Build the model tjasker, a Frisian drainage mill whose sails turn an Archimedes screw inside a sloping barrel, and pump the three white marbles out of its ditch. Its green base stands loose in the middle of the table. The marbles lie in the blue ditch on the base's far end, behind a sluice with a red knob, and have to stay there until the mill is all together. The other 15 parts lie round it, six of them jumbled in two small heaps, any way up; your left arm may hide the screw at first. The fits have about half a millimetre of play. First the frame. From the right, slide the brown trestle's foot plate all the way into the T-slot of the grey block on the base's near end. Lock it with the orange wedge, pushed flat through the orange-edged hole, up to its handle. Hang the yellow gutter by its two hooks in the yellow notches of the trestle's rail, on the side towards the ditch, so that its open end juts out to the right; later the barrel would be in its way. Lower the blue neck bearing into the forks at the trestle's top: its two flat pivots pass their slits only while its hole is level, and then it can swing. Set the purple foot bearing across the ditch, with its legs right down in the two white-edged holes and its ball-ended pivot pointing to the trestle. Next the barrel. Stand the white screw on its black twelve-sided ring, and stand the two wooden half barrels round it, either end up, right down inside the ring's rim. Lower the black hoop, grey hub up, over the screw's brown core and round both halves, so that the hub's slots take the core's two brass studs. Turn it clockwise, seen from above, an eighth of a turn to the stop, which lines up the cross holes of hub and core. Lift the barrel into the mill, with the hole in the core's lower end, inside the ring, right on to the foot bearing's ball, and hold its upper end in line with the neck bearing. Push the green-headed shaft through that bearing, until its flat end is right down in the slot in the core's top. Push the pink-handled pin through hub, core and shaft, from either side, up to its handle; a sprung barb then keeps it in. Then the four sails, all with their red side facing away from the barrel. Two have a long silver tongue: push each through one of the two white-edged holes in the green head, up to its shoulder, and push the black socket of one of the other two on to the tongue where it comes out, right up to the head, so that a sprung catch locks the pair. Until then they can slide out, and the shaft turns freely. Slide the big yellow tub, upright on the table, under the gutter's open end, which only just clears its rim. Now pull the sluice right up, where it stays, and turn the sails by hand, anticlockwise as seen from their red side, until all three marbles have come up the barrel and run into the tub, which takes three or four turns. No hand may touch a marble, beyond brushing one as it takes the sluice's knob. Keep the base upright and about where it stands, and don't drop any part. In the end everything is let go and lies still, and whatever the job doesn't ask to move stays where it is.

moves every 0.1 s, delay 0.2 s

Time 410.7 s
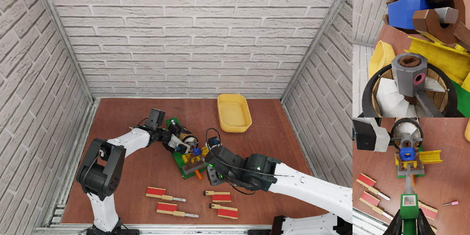C551 R535675332477584549593504537022 L514696377582556516462572442071

L500500500500500500490
hold
hold
hold
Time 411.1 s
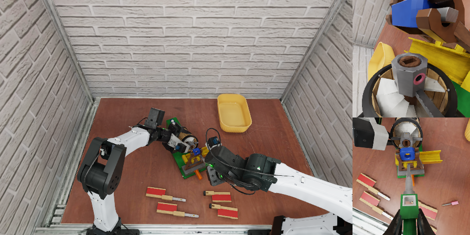C551 R535676332477584549593504537022 L514696377583555514463572441071

R499501503 L501501500
R497501505 L503502499502500502490
R496502508 L503502498503499502490
R494501510 L503502498504499503490
R495499508500500502490 L502502498503499503490
R495499509 L502502498503499502490
R495499509 L501502499503499502490
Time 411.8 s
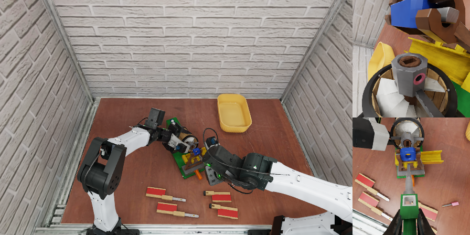C551 R534677333478584549593503537022 L514696377582555514462572441071

R495499508 L502502498503499502490
R496499506 L502502498503499502490
R497498504 L502502498503499502490
R498498504 L501502499503499501490
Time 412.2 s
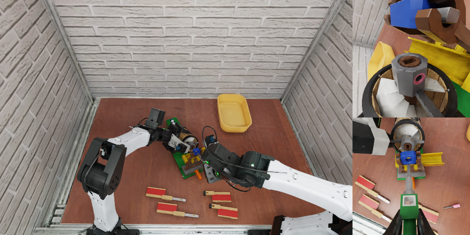C551 R533677335478584549593503537022 L514696377582555514462572441071

R499498504 L501502499
R499498503 L502501498
R499499502 L502501498
L502501498
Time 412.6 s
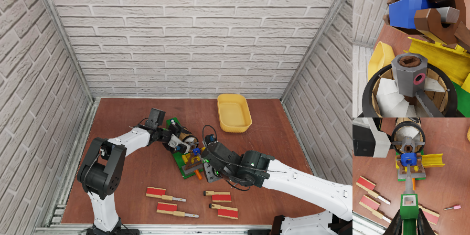C551 R533677336477584549593504537022 L514696377582555515462572442071

L502501498
L502501498
L502501498
R500501501 L502501498503499502490
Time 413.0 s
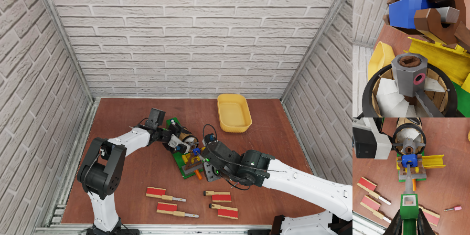C551 R532677336476584549593505537022 L514696377582555515462572442071

R500501502 L502502497503499502490
R500502504 L502502497504499502490
R500501504 L501502497504499502490
R500501503 L501501497503499502490
L501501497503499502490
L501501497503500502490
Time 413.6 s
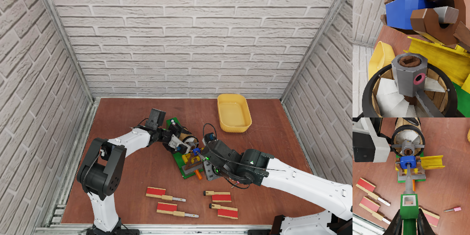C551 R533677337476584549593505537022 L514696377582556516462572443071

L501501497
L501501497
L501501497
L501501497
L501501497
R500501498 L501501497
R499502497 L501501497
R500503499 L501501497
R501503501 L501501497
R501504502 L501501497
R500505502 L501501497
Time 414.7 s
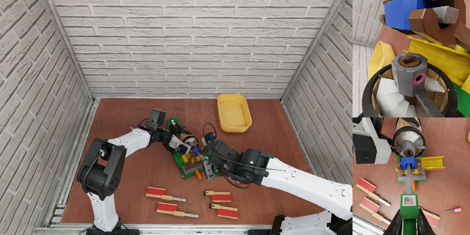C551 R532677337476584549593505537022 L515696377581556516462572443071

R500505501 L501501497
R500505500 L501501497
R501504499 L501501497
R501504499 L501501497
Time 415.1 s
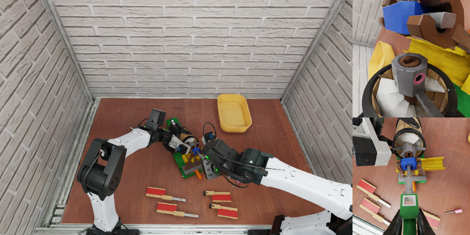C551 R532677338476584549593505537022 L515696377581556516462572443071

R501504499 L501501497
R501504499 L501501497
R501504499 L501501497
R501504499 L501501497
R501503499 L501501497
L501501497
L501501497
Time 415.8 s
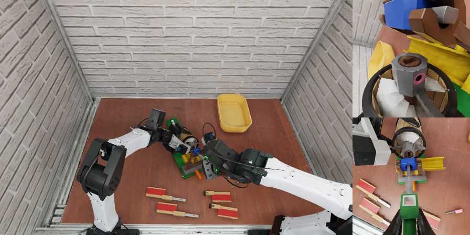C551 R532678338476584549593505537022 L515696377581556516462572443071

L501501497
L501501497
L501501497
L501501497
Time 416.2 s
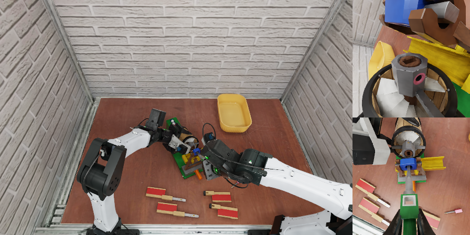C551 R532678338476584549593505537022 L515696377581556516462572443071

R500501501 L501501497
R499501502 L501501497
R498502504 L501501497
R498503505 L501501497
R498503506 L501501497
R498504506 L501501497
R497505507 L501500497
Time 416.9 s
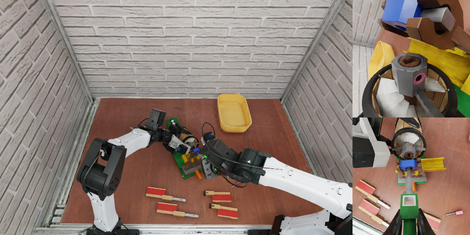C551 R531678339476584549593505537022 L515696377581556516461573443071

R496506508 L501500498
R500500500500500500490
L500499498
R500500500
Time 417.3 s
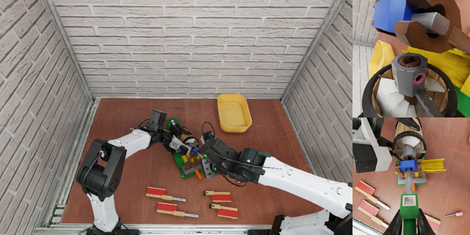C551 R531678340476583549593505538022 L515697377580557518460573445071

L500499498
R500499497 L499499499498500499490
R500497494499500500490 L497498500497500498490
R502496493498500499490 L497498500496500498490
R503495492 L497497500496500497490
R504493491 L497497500495500497490
R504492491497500499490 L497497501494500497490
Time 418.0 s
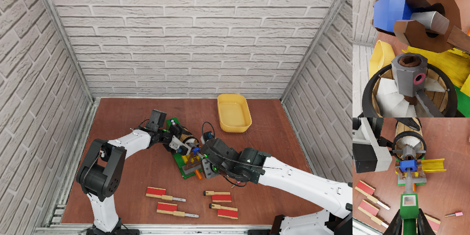C551 R531678339476584549593505538022 L515697377580557518460573445071

R504492491 L498497501494500497490
R503491492 L498497501494500497490
R502492493 L498497501495500497490
R502492494 L498497501495500497490
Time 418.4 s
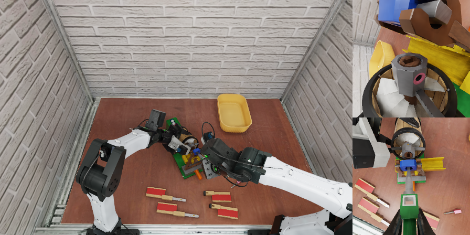C551 R532678338477585548592504538022 L514696376581556518461573444071

R502492495 L499498501496500498490
R501492495 L500500500496500499490
R501492496
R500493498
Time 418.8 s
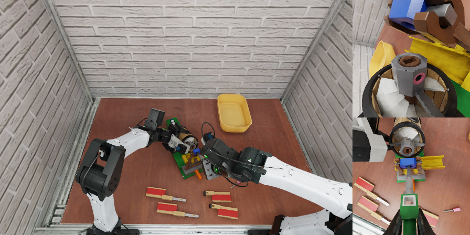C551 R532678338477585547592504538022 L514695377582555516463572442071

R500495499 L500502500
R500496500 L500502500
R499497500 L500502500
R499498501 L500502500
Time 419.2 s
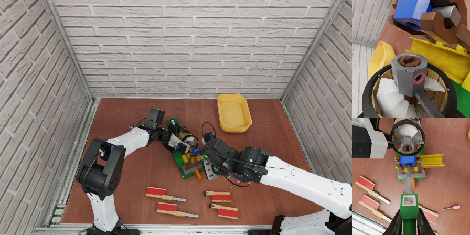C551 R533677337477586546593504537022 L514695377582555515463572441071

L500502500
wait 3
R500500500502500501490 L501501499502500501490
R501500499504500501490 L503502498
R501500498505500502490 L503502498503500502490
R503503499505501501490 L503503498504500502490
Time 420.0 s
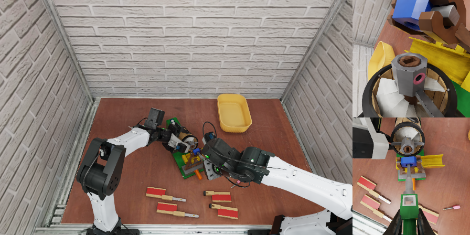C551 R532676336476585547592505538022 L514695377582555515463571441071

R504506503504502499490 L503502498504500502490
R504507506503503498490 L503502498504500502490
R503508507502503498490 L502502498504500502490
R503509507502503498490 L502502498503500501490
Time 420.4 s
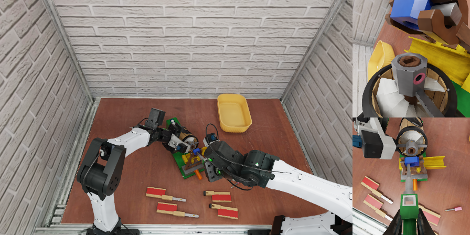C551 R532674335473583549592507539022 L514696377582556516462571441071

R503509506501502498490 L501501498503500501490
R504509506501502498490
R504510506501502497490
R504510505501502497490
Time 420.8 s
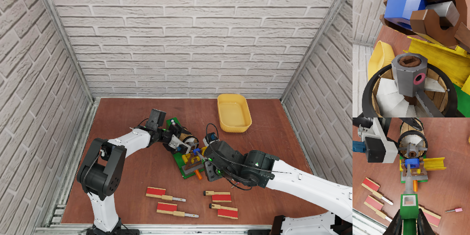C551 R532674336473582550592507539022 L515696377581556517462572442071

R504510504501502497490
R504508504501502498490
R502505504
R501503504
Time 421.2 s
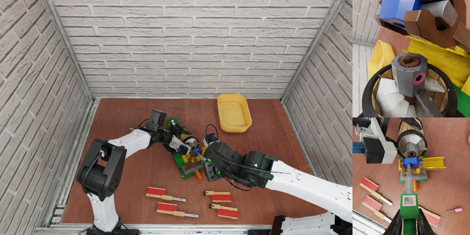C551 R532675336474582550592506539022 L515697376581557518461573443071

R501501503
R500502501
R500502500
hold
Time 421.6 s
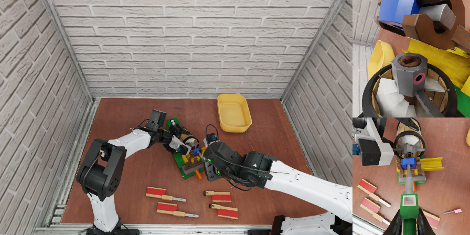C551 R533676337475582551593505537022 L515697376581557518461573443071

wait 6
R500501500
R499501501
hold
hold
R499500502
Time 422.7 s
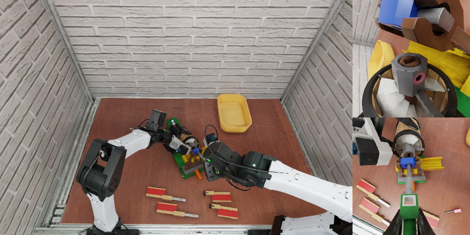C551 R533677337475582551593505537022 L515697376580557518461573443071

R499499501
R499499501
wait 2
R498499500
R498497500
R498497501
R498495501
R497495501
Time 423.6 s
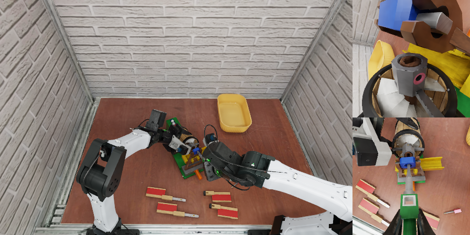C551 R533677337476582551593504537022 L515697376580557518461573443071

R497494502
R497494502
R497493502
R497493502
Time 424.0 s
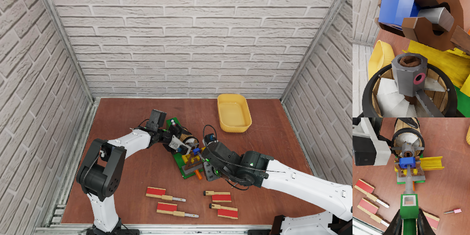C551 R533678337477583551593504537022 L515697376580557518461573443071

R496492502
R496493501
R497494501
R498497500
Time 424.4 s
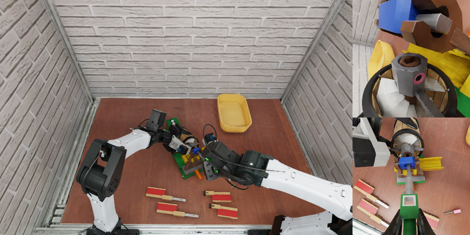C551 R532677338476583551593504537022 L515697376580557518461573443071

R499498499
hold
hold
hold
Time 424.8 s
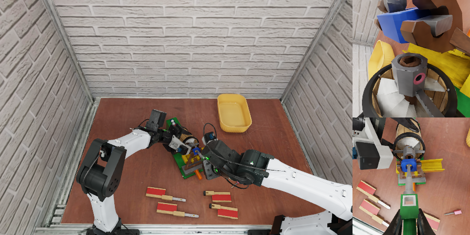C551 R532676338475582551593505537022 L515697376580557518461573443071

hold
R500500498 L499499501
R499501496500499500490 L498499502
R500502496 L498499503499500499490
R501503497 L498499503
R501504497 L498500503
R501504497 L499500503
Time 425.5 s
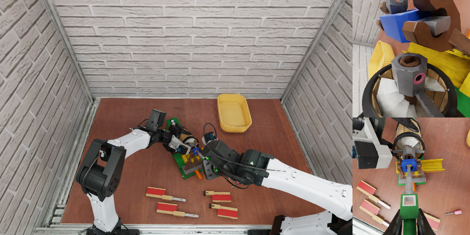C551 R532676338475582551593505537022 L514696376581556517462573443071

R501504497 L498501503
R501504497 L498501503
R502504497 L499500503
R502504497 L499501503
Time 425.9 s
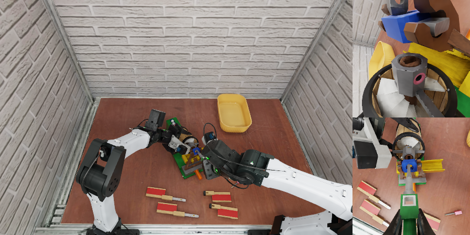C551 R532676338475582551593505537022 L514696376582556517462573443071

R501503497 L499501503
R500501498 L499502503
L499502503
L499502503
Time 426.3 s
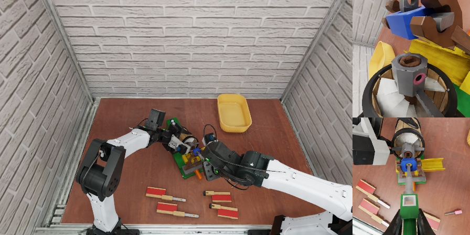C551 R532677337475582551593505538022 L514696376581556516462572442071

L499502502
L499502502
L500503502
L500503502
L500503502
L500502502
L500502501
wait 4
R502501501
R503502502
R503502502
R502500503
R501500503
